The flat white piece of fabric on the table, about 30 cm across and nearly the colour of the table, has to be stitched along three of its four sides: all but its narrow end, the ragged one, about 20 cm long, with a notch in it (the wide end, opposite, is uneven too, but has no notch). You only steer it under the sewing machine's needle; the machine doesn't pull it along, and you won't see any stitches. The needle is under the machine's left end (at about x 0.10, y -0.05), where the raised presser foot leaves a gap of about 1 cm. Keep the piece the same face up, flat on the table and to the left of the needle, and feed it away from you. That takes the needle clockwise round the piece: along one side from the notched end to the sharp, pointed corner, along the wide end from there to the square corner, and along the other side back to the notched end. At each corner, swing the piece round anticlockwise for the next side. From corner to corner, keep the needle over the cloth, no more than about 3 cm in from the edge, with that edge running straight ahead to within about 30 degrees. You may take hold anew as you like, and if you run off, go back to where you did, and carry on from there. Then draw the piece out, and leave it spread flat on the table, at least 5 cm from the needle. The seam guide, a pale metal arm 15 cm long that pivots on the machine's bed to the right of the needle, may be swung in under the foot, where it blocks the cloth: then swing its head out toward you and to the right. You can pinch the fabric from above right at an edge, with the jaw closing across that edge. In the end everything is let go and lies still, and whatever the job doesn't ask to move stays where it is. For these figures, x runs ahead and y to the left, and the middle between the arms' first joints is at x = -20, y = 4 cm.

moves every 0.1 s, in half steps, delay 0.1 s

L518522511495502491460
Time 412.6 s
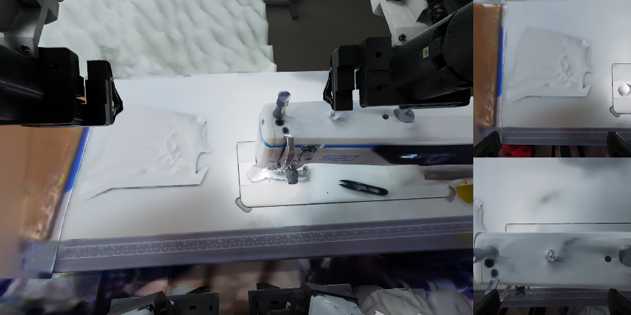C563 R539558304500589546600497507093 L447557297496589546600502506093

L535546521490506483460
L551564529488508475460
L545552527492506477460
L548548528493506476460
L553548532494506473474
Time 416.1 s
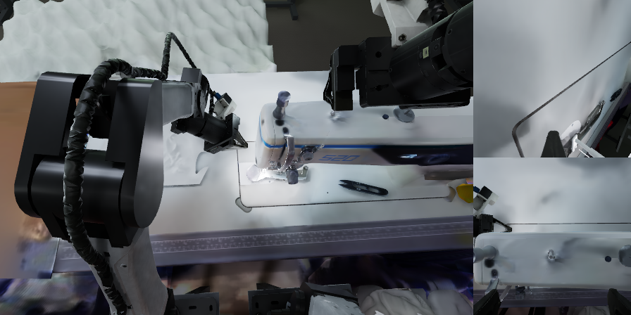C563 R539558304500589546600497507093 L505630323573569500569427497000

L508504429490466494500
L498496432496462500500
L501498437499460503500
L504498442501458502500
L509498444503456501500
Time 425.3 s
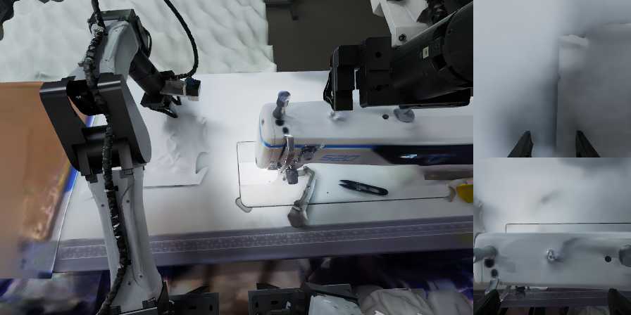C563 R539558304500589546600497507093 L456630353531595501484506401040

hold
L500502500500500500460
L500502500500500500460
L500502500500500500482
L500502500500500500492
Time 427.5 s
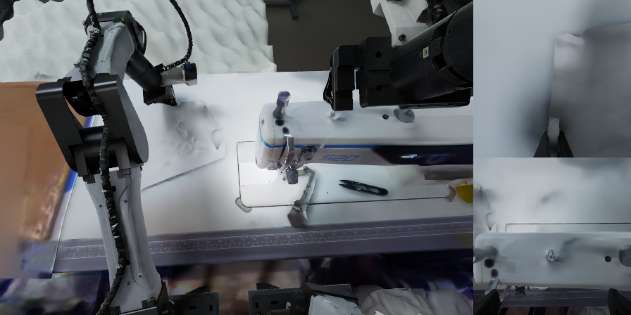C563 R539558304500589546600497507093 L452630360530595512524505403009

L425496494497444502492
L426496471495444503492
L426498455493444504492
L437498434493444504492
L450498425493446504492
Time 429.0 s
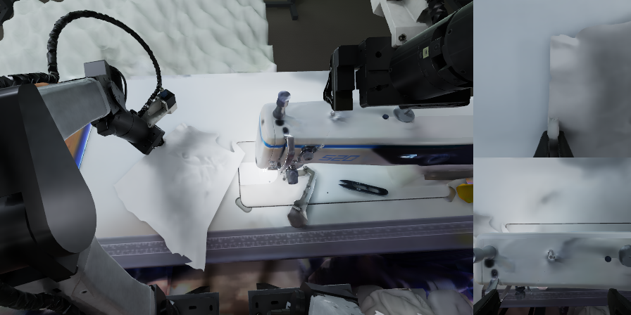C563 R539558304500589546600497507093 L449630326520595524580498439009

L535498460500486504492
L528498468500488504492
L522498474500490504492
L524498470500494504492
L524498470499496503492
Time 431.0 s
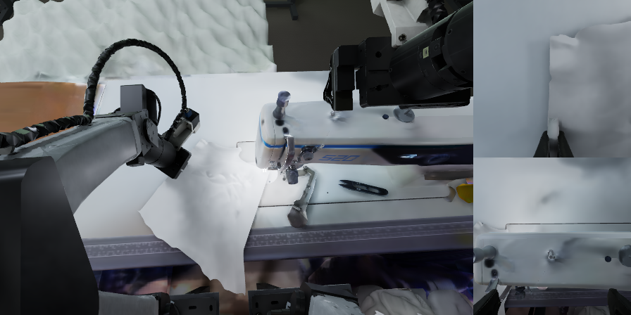C563 R539558304500589546600497507093 L463630313518595525583498445009

L495498499
L496498500
L496498500
L497498502
hold
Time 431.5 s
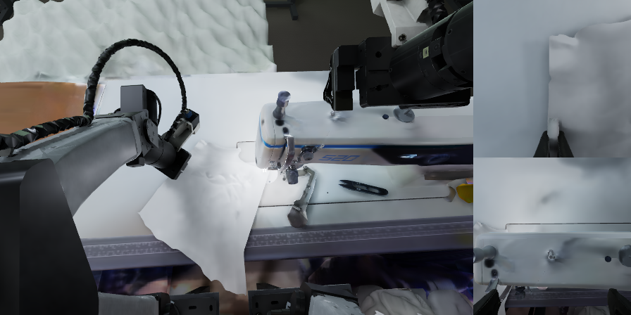C563 R539558304500589546600497507093 L463630312517595525584499445009

L498498504
L498498504
L499498503
L499498503
L499498503
L499498503
L500498504
L500498504
L500498504
L499498503
hold
L498498501501502502492
L500498496501506502492
L503498505501498502492
L506498515502490499492
L518500543502482499492
L528498569502480499492
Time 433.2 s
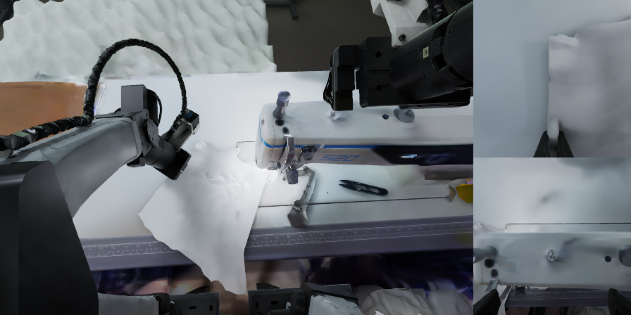C563 R539558304500589546600497507093 L463630312516596524584500447009

L525498568502484499492
L521500578502484496492
L519500581502484496492
L518500575502488496492
L522500579502488496492
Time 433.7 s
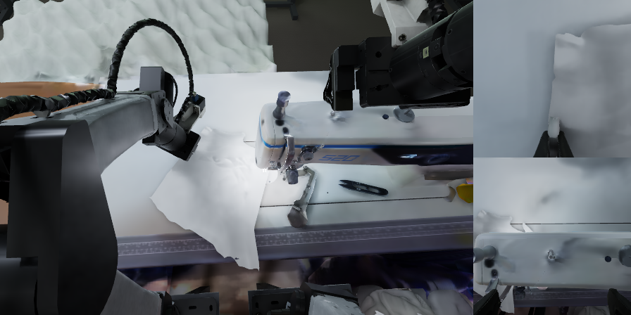C563 R539558304500589546600497507093 L467630324513596525588500453009

L522500582501488497492
L519502570501490497492
L519504574501490497492
L518506575499490498492
L515506570501492497492
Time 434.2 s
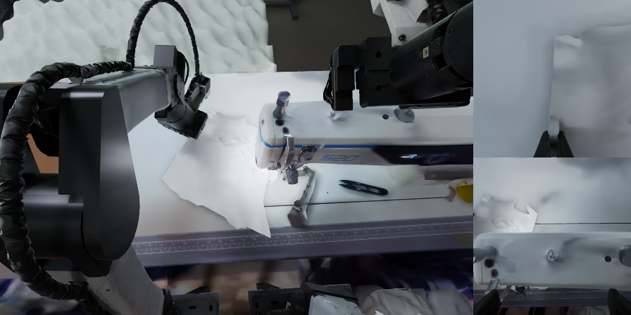C563 R539558304500589546600497507093 L469629337512596526591501458009

L513506575501492497492
L509506576498490497492
L509508568501492497492
L500510569501494497492
L492512567
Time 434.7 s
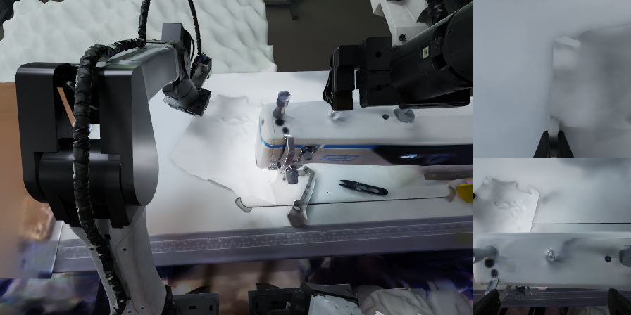C563 R539558304500589546600497507093 L470628352510595528592501462009

L491510565
L488512560
L482514549
L481514552
L484516544
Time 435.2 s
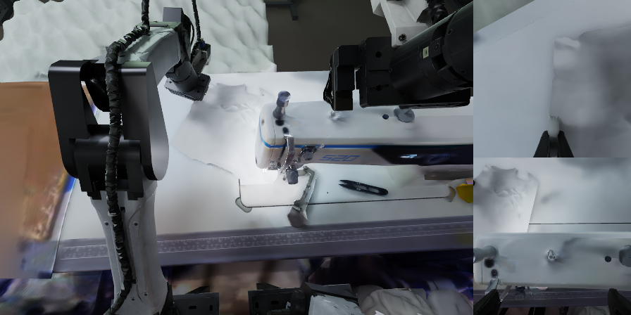C563 R539558304500589546600497507093 L468627364510595529593501463009

L469518502496492498492
L454518471496480498492
L438518452498472497492
L432496449503466498492
L427496445502460499492
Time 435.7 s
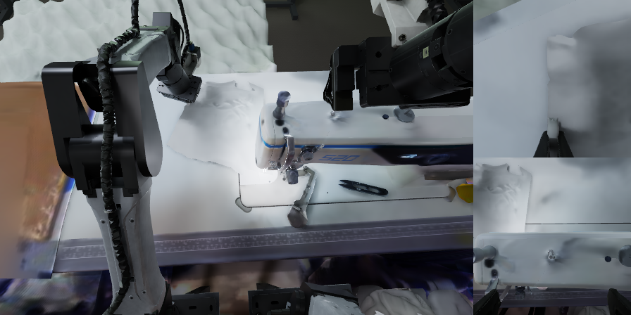C563 R539558304500589546600497507093 L462630361509596527595499470009

L431498447503460501492
L437498446505460501492
L439500441505460501492
L442498439505460501492
L444498438505460501492
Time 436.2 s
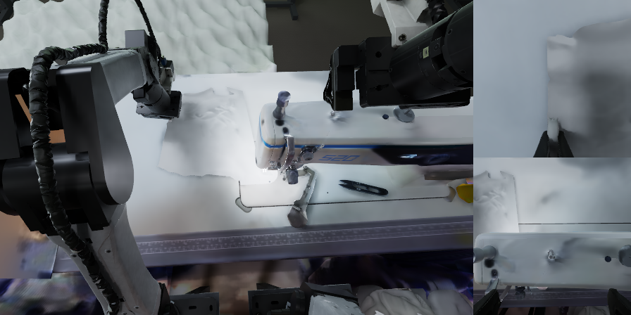C563 R539558304500589546600497507093 L451630347503596528600499493009

L447500436504460502492
L451500434504460502492
L456500431503460501492
L460500426503458501492
L464500424503458501492
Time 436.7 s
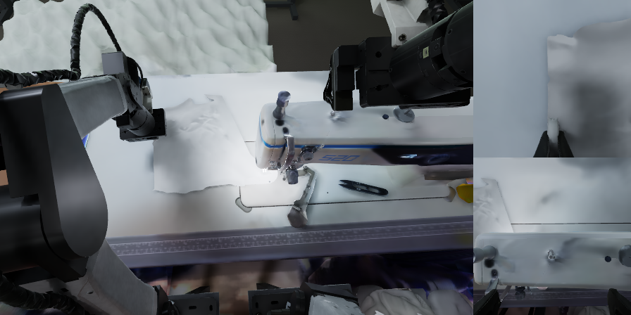C563 R539558304500589546600497507093 L442630331496596528599499516009

L469502421504458502492
L473502421504460502492
L476502422503460501492
L479502420503460501492
L483502418503458501492
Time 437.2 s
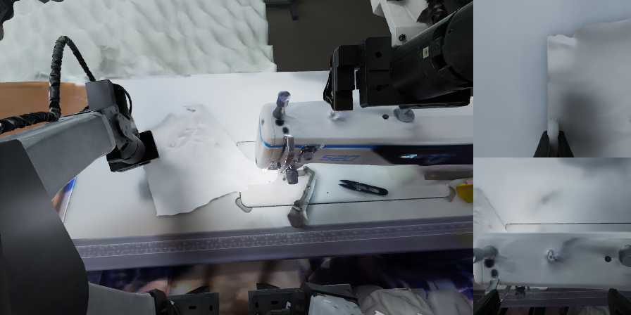C563 R539558304500589546600497507093 L439630315490596527593500536009

L487502417501458502492
L494502416501458502492
L498502416501458502492
L501502412500458500492
L505502412500458500492
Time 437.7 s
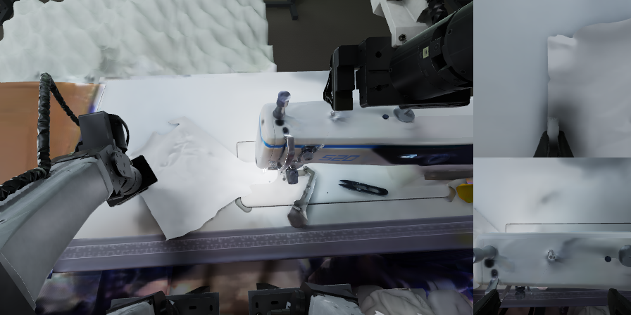C563 R539558304500589546600497507093 L438630296483595524581500559009

L510502412500458500492
L515504413498458501492
L522504414498458501492
L528504412497458499492
L530506411497458499492
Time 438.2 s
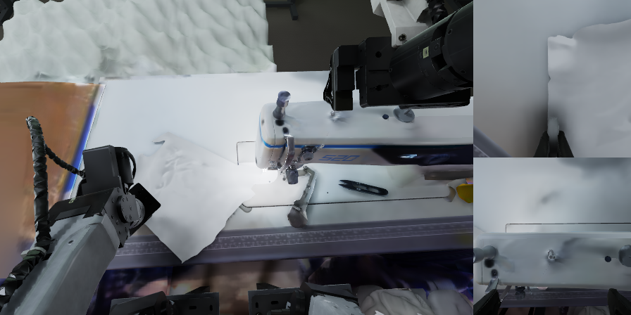C563 R539558304500589546600497507093 L442630279477595521565499576009

L532506410496456500492
L535506408493454499492
L531506418493458499492
L524506429492462502492
L510506448492470502532
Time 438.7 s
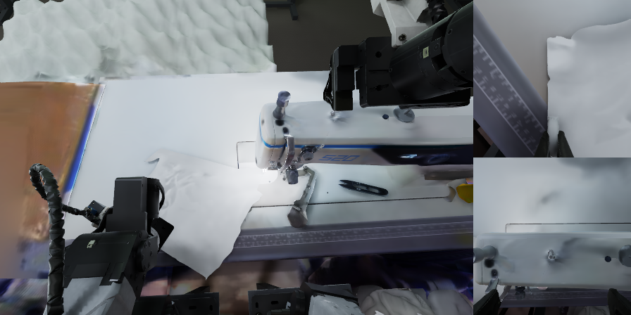C563 R539558304500589546600497507093 L449629267475595519550496586009

L499506466492478502532
L493504479495484503524
L492502486495490503500
L492502491496494505500
L492502493498496504500
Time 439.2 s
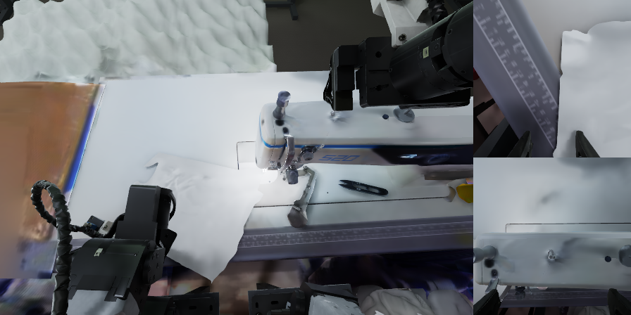C563 R539558304500589546600497507093 L452630262474595515541497591040

L493502495
L495458496
L499410498
L499414503
L498444501
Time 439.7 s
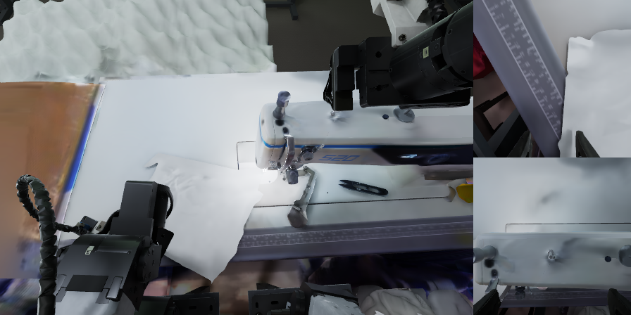C563 R539558304500589546600497507093 L451623262472595513539498592040

L501488486493502499500
L500496488493502499500
L502494499
L502494503
L501494506
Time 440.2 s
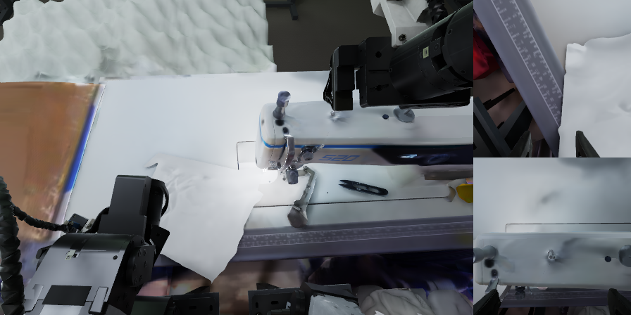C563 R539558304500589546600497507093 L451619260472595512539500592040

L502492508
L501494506
L500496504
hold
hold
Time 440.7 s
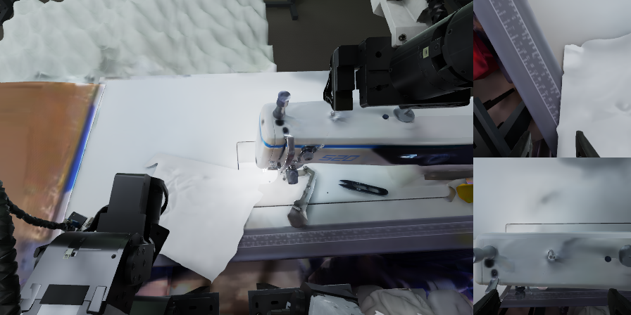C563 R539558304500589546600497507093 L451619261472595513539499592040

hold
hold
L503500501490532503500
L503500501482564508500
L503500501468602513500
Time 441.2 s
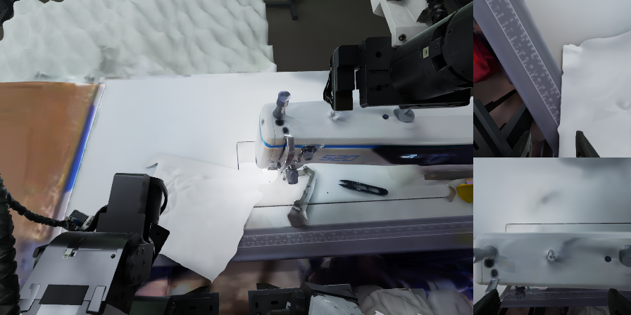C563 R539558304500589546600497507093 L450619261472595512545502589040

L501500502459628517500
L501500502454646520500
L501500502452654521500
L503500501450660522500
L501500502450662522500
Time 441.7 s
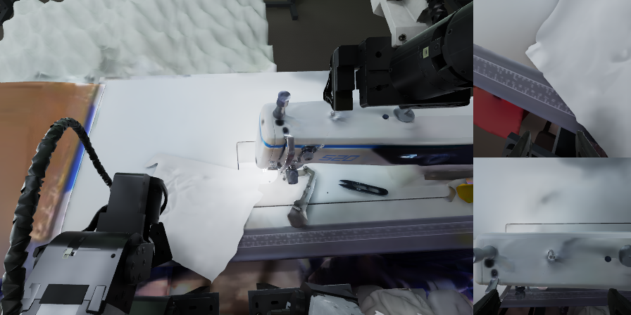C563 R539558304500589546600497507093 L450618261471595511592525530040

L515496522467632510500
L528492541482600497500
L541490560495576482500
L549490569502562476500
L553490573506556471500
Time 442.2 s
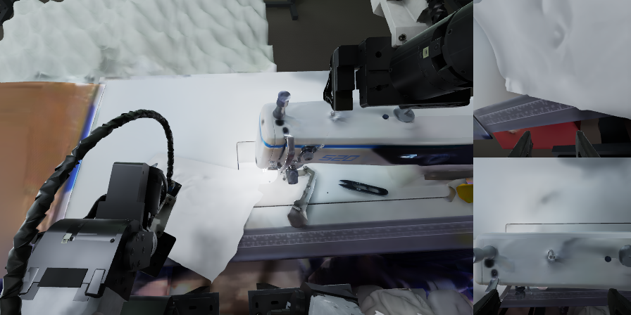C563 R539558304500589546600497507093 L453617265476596512587527460040

L557490576508554470500
L558490577510552469500
L560490576510550469500
L560490576512550468500
L561490575511550466500
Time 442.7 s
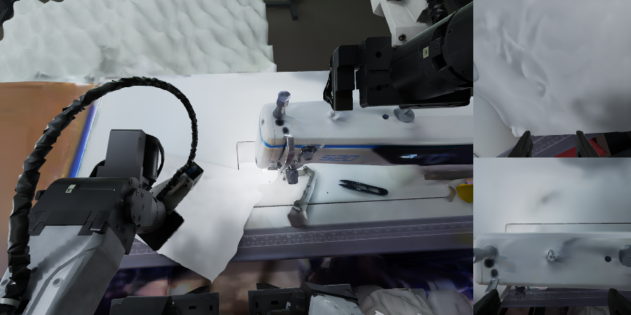C563 R539558304500589546600497507093 L460616275493599515576515437040

L561492575511548466500
L563492574511550466500
L562492573510550465500
L562492573510550465500
L563494570510548465500
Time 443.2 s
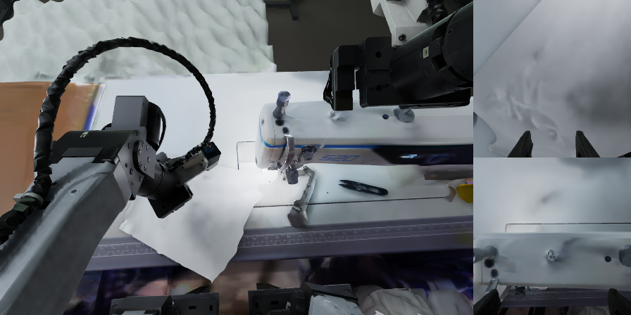C563 R539558304500589546600497507093 L469615290515598514554504416040

L564496567510548465500
L564500565509548463500
L565502562509550463500
L566510559509550463500
L566514555508550461500
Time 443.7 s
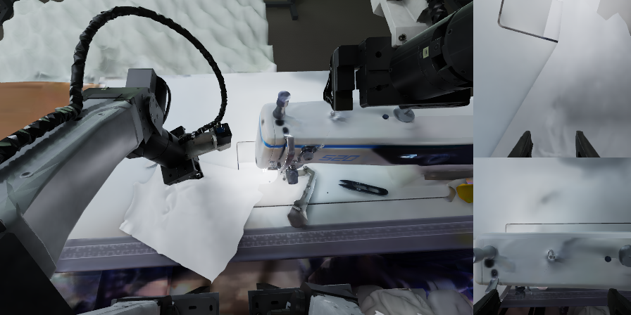C563 R539558304500589546600497507093 L477617304535593510529499404040

L558526541506548462500
L550532527505544465500
L541530511504536470500
L534524504504524475500
L528518500503514482500
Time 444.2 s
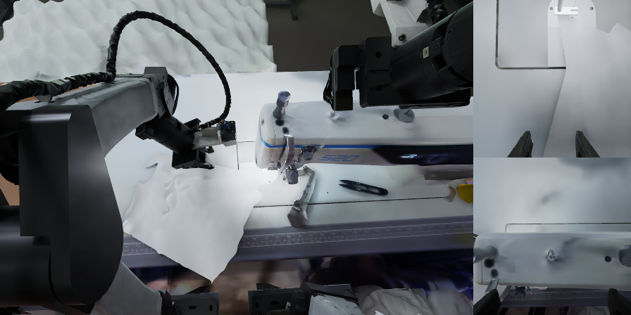C563 R539558304500589546600497507093 L483624312549587500504498400040

L523516501503508485500
L520518498501504486500
L519522494498504488500
L519524489498502488500
L518526487495500487500
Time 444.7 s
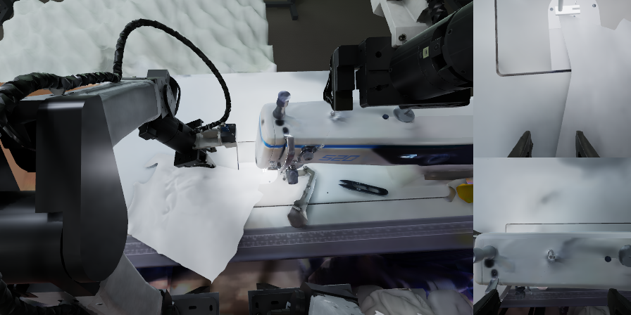C563 R539558304500589546600497507093 L484626314551586501499502400040

L519524485493500488500
L518518487493500488500
L517512486493500488500
L519508485493500488500
L519508485493500488500
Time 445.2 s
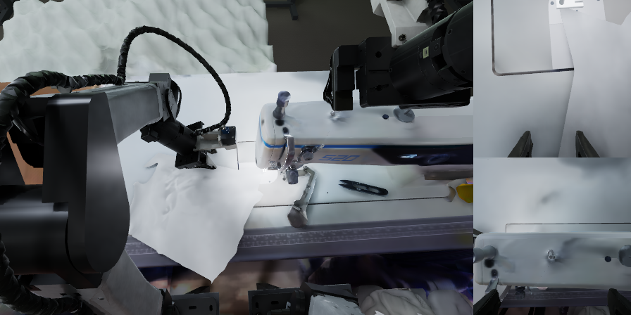C563 R539558304500589546600497507093 L484628314551586501499502400040

L518508483493500488500
L514508485494500490500
L510504490496500493500
L507500496
L504500500
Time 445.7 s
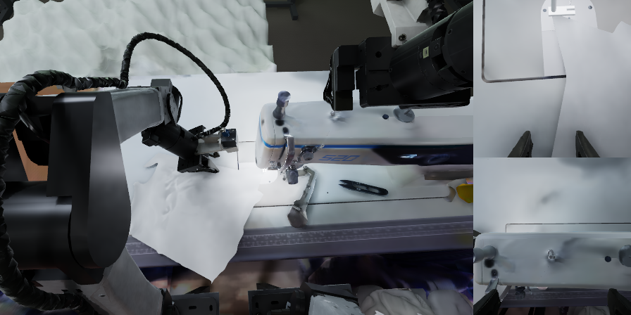C563 R539558304500589546600497507093 L486630312555583499499499400040

hold
hold
hold
L497500499501500502460
L497500499501500502460
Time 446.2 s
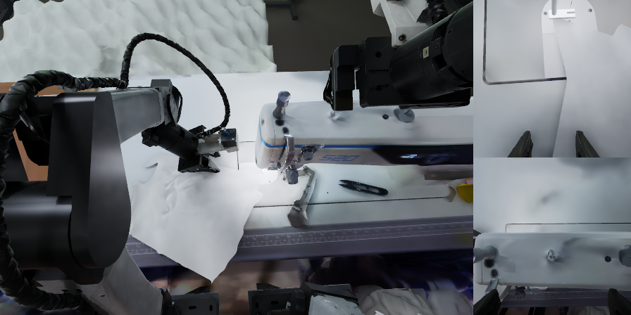C563 R539558304500589546600497507093 L486629312556583499499499400029

L498500501501500502482
L498498501501500502492
L498498501501500502492
L498498501501500502492
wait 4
L499498498501496502492
L500496496501492502492
L502496492501484502492
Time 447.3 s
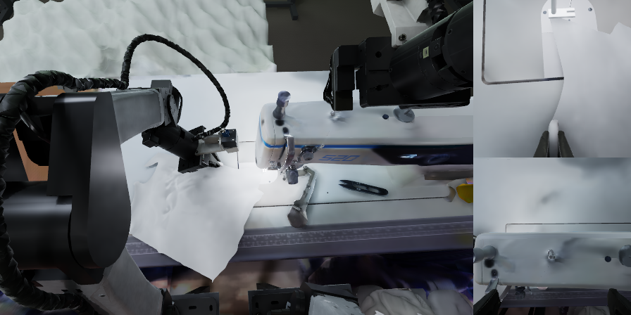C563 R539558304500589546600497507093 L486630312556583499500499400009

L503496489498478501492
L505496493498474501492
L506496499500472500492
L506496506500470500492
L505496513501470502492
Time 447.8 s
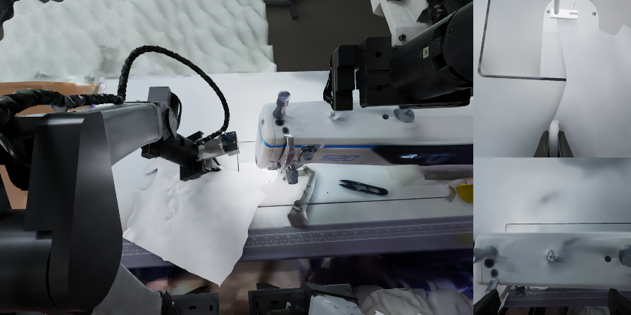C563 R539558304500589546600497507093 L486630309555583506513499401009

L506496522501470502492
L504496528503468501492
L504496535504468500492
L501496538504468500492
L502496552505468501492
